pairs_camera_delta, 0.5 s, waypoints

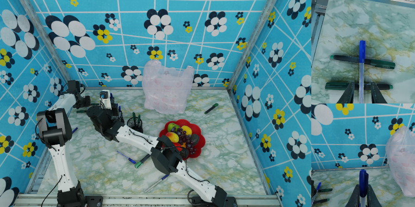R -229 -23 855, 5 -71 70, 100 5 -2, 10. L -453 4 1070, -7 17 98, 98 -14 10, 24. Camera 885, -1 -63 -77

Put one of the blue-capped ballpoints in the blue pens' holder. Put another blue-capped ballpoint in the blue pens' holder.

R: position x=+2 y=+18 z=+18 rotation rx=+0.3 ry=-2.6 rz=+2.0 grip=-10 | L: position x=-1 y=+10 z=+21 rotation rx=+0.5 ry=-0.1 rz=+0.7 grip=+1
